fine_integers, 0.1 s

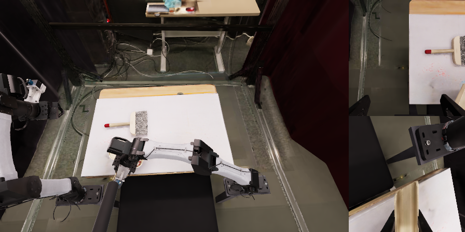R 85 205 83, -22 52 -83, 29 84 45, 26. L 277 446 318, 45 0 -89, 1 -100 1, 94. Camera -131 -48 920, 52 -2 -85, -5 -100 -1
8535,20456,8343,-3282,-27331,-7387,2589,27681,44563,31848,30530,195,7294,9390

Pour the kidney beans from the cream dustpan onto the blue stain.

7873,22223,9223,-2336,-26748,-8629,1556,27679,44570,31819,30530,192,7293,9444
